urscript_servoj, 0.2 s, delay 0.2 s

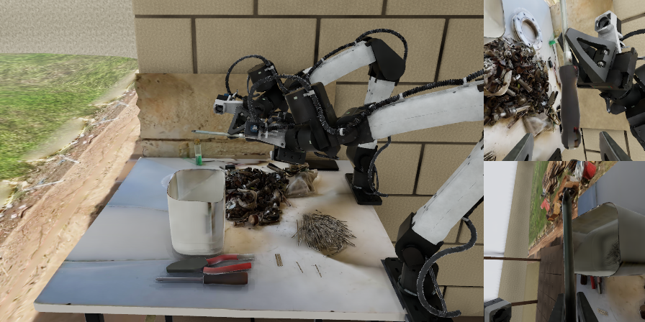R joints 8 80 54 1 -40 53, 386 -66 231, 59 74 -33, 7 -45 -89, 11. L joints -23 65 45 -5 38 -55, 278 1 238, 43 -84 -34, -15 -43 89, 59. Camera 316 879 546, 4 -92 -38, -100 -5 0
servoj([0.1379, 1.4001, 0.9378, 0.0194, -0.7007, 0.9320]) # right
rq_move(225) # right
servoj([-0.4021, 1.1261, 0.7815, -0.0932, 0.6551, -0.9607]) # left
rq_move(95) # left

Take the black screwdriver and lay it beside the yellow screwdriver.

servoj([0.1389, 1.3874, 0.9358, 0.0285, -0.7045, 0.9316]) # right
rq_move(255) # right
servoj([-0.4097, 1.1333, 0.7874, -0.1045, 0.6500, -0.9673]) # left
rq_move(97) # left
